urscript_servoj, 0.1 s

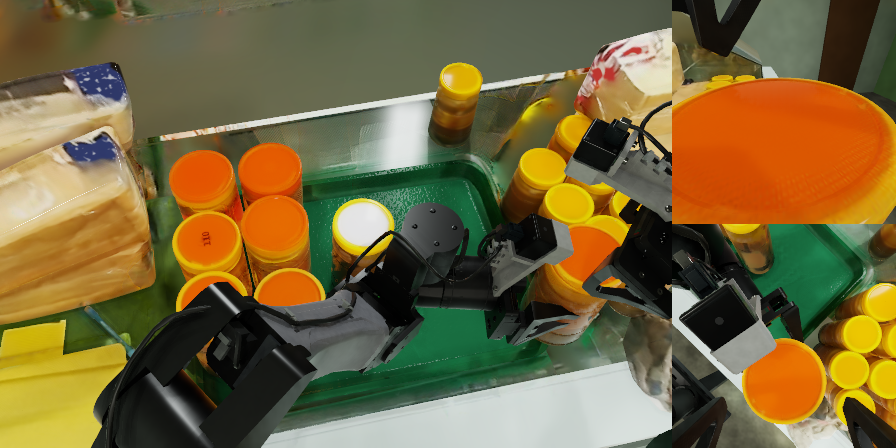R joints -40 84 88 -91 -24 -84, 238 -332 225, 30 30 -91, 70 -71 0, 92. L joints -55 134 83 46 46 2, 244 -324 129, -20 -98 -8, -98 20 3, 61. Camera 1 -24 728, 52 -10 -85, -18 -98 0
servoj([-0.6944, 1.4723, 1.5338, -1.5796, -0.4221, -1.4594]) # right
rq_move(1) # right
servoj([-0.9513, 2.3391, 1.4556, 0.8022, 0.8111, 0.0315]) # left
rq_move(87) # left

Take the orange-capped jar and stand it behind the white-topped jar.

servoj([-0.6869, 1.4544, 1.5197, -1.5750, -0.4283, -1.4423]) # right
rq_move(0) # right
rq_move(132) # left
